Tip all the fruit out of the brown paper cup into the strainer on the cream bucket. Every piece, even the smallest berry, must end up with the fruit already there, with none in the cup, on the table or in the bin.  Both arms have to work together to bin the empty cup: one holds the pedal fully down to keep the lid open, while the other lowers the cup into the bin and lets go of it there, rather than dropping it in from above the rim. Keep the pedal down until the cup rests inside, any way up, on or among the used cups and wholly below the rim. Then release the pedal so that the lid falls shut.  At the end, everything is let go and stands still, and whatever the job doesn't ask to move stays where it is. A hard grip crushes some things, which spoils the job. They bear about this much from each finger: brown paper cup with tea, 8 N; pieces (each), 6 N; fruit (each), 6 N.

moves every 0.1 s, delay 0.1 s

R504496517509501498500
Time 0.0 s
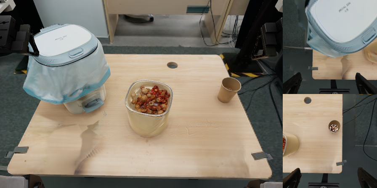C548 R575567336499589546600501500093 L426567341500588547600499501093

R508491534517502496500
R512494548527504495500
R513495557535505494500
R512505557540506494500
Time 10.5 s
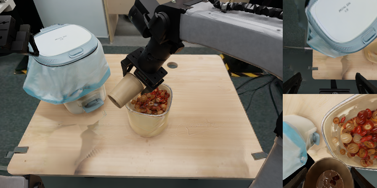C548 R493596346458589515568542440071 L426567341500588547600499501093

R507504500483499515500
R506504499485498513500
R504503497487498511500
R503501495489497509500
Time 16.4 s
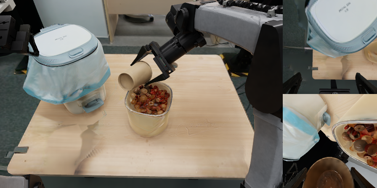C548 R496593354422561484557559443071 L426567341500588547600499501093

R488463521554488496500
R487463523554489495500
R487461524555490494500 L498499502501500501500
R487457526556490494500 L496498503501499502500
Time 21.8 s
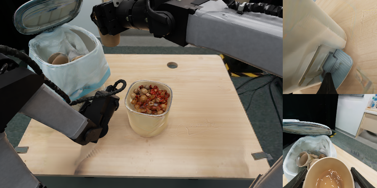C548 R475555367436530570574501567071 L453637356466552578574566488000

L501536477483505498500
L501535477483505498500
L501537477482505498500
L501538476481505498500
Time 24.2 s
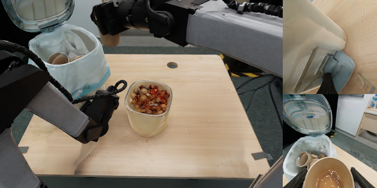C548 R475555367436530570574501567071 L452638357466552578572568486000

R475507505497500498500 L501513497493503499500
R462511504496497496500 L501513497493503499500
R452508507497495497500 L501513497493503499500
R451507508497494497500 L501512497493503499500
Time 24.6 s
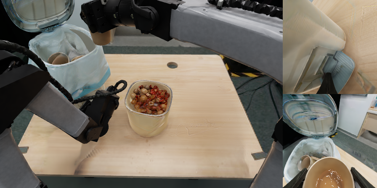C548 R466555369434532568572501569071 L452638357466552578572568486000

R456509510497495497500 L501513497493503499500
R459512511497496497500 L501513497493503499500
R469527507494497494500 L501513497493503499500
R477541503492498491500 L501513497493503499500
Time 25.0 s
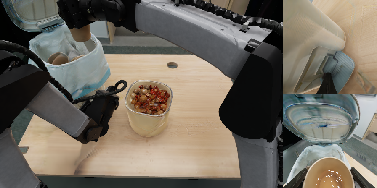C548 R451556374431533565569501572071 L452638357466552578572568486000

R486549500490499489500 L501513497493503499500
R491548499489499488500 L501513497493503499500
R494542499490499489500 L501513497493503499500
R496538499490500489500 L501513497494503499500
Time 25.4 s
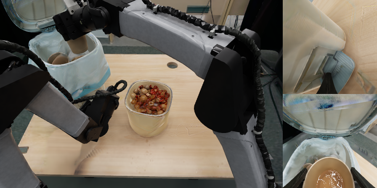C548 R446568376434544561568501573071 L452638357466552578572568486000

R494530501493500492500 L501513497493503499500
R491524504496500495500 L501513497493503499500
R494526501496500496500 L501512497494503499500
R498529497496500495500 L501513497493502499500
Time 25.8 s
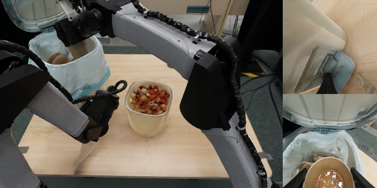C548 R444575377437551558568501573071 L452638357466552578572568486000

R500524495496500496500 L501513497493503499500
R500519496497500497500 L501513497493503499500
R499509496 L501512497494502499500
R498505497 L501513497494502499500
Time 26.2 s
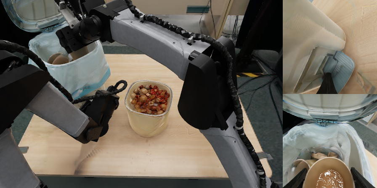C548 R444581377438555557568501573071 L452638357466552578572568486000

R498505497499500499514 L501513497493503499500
R498505497499500499509 L501513497493502499500
R498505497 L501513497493503499500
R499505498 L501513497493503499500
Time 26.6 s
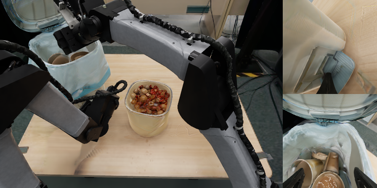C548 R444581377438555556568501574081 L452638357465552578572568486000

R500505499 L501513497493503499500
R501504500 L501513497493503499500
R501503501 L501513497493502499500
R501502501 L501513497493502499500
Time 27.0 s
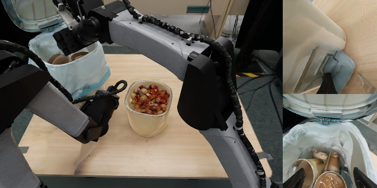C548 R444581376438555556568501574080 L452638357465552578572568486000

R501502500 L501513497493503499500
R501502500 L501512497494503499500
R501502500 L501513497493503499500
L501513497493503498500
L501513497494503498500
L501512497494502498500
L501513497493502499500
R503495498 L501513497493503499500
R505489496501500500500 L501513497494502498500
R516479486 L501513497494503498500
R526467477 L501512497493502499500
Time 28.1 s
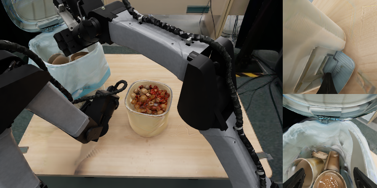C548 R444583376439556556568501573080 L452638357465552578572568486000

R538456466501499502508 L499515495492502499500
R545451461502500502508 L498517493490502500500
R546453460503500503511 L497513490489502501500
R543456463503500504507 L496510488489502501500
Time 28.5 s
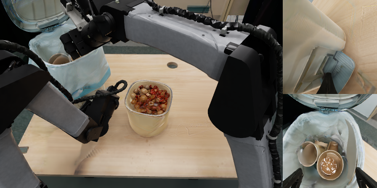C548 R455577366440559554568501573088 L452638357465552578572568486000

R532466472503500504500 L496502486489501501500
R522474481502500503500 L496495485490501501500
R512483490 L496487484492500501500
R506489495 L498479485496499500500
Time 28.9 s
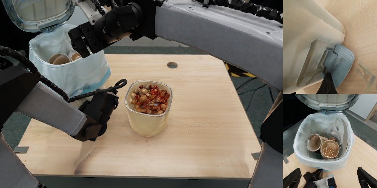C548 R465568357439557556568501573093 L451638354465557574570569480000

R505491496 L498474482
R505489497 L499471480501498498500
R505489497 L498471475503498497500
R505489497 L498470474505498496500
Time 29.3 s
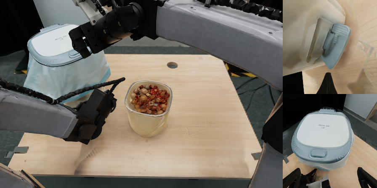C548 R465568357439557555568501573093 L448635345462563568567569473000

R504489497 L500465479511498494540
R503490497 L503462483515498492540
R502494498 L505464493516498492540
L506466501516498492540
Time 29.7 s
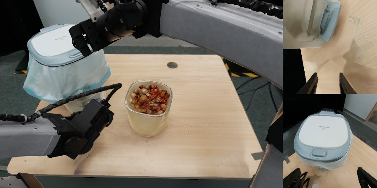C548 R466566356439556556568501573093 L447632333466566567567567469042

L506469509515497493540
R499503501 L507472513515496494528
R499503501 L507473516515496494512
R499502501 L508473518515496493500
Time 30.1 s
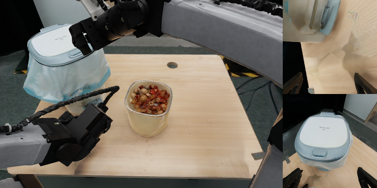C548 R466565356439555556568501573093 L446630329466566567568567469091

R499502500 L509473519516497493500
R499502501 L510472520516497493500
R499502501 L510474519515497493500
R499502501 L510478516512498493500
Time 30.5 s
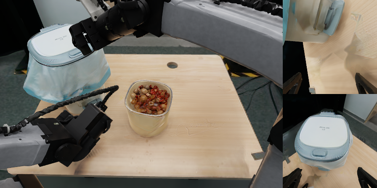C548 R466565356439555556568501573093 L446629330465563569568568473092

R499502501 L509483513509499494500
R499502501 L507490508506500496500
L504496504502500498500
L502499501
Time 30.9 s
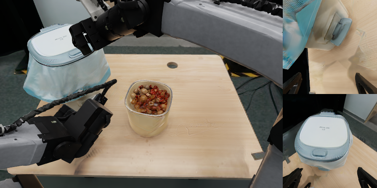C548 R466565356439555556568501573093 L448624334467558575572566480092

hold
L500502499
L499503499
L499503499
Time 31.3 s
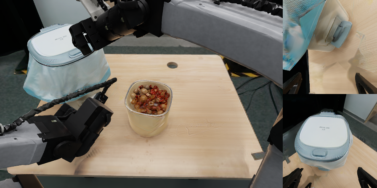C548 R466565356439555556568501573093 L449623334468557575573566481092

L499503499
L500503498
L500503498
L500502499
L500502499
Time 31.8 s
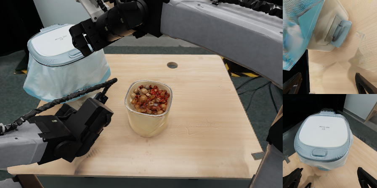C548 R466566356439556556568501573093 L449623334467558575572566480092

hold
hold
hold
hold
hold
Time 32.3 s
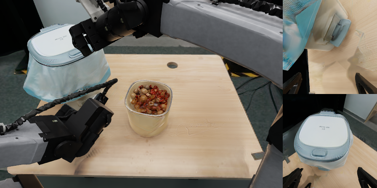C548 R466566356439556556568501573093 L449624334467558574572566480092

hold
hold
hold
hold
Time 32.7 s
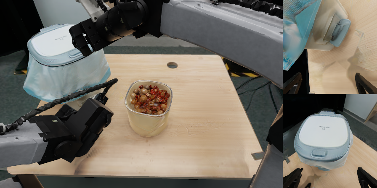C548 R466566356439556556568501573093 L449624334467558574572566480092

hold
hold
hold
hold
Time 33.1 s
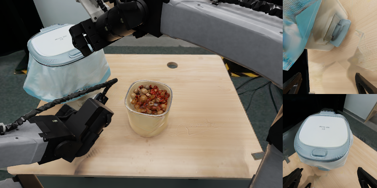C548 R466566356439556556568501573093 L449624334467558574572566480092

hold
hold
hold
hold
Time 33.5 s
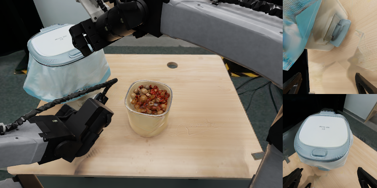C548 R466566356439556556568501573093 L449624334467558574572566480092

done
